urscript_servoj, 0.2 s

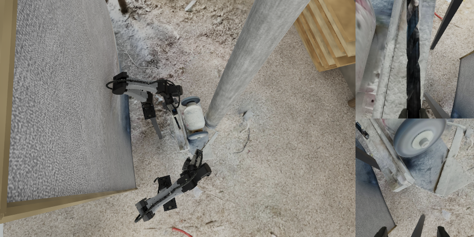R joints 19 61 63 -66 -28 -31, 196 -161 1456, 21 56 -80, 84 -52 -14, 45. L joints -13 58 35 -51 34 63, 160 178 1334, 10 -59 -80, -99 -16 -1, 12. Camera 85 -245 2701, 7 27 -96, 97 -24 0
servoj([0.3242, 1.0714, 1.1073, -1.1592, -0.4882, -0.5352]) # right
rq_move(132) # right
servoj([-0.2271, 1.0066, 0.6086, -0.8966, 0.5852, 1.1023]) # left
rq_move(223) # left

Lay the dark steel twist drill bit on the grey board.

servoj([0.2838, 1.0659, 1.0939, -1.2150, -0.5565, -0.6494]) # right
rq_move(133) # right
servoj([-0.4162, 0.9545, 0.6819, -0.9114, 0.4972, 0.9819]) # left
rq_move(255) # left
